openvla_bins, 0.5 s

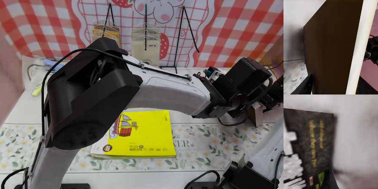R 401 66 642, -41 72 56, 81 -1 59, 0. L 315 1 523, 75 -5 66, 42 -73 -54, 67. Camera 551, 1 -62 -78

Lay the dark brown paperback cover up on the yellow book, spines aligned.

128 127 128 128 128 128 0 116 145 137 114 109 145 0
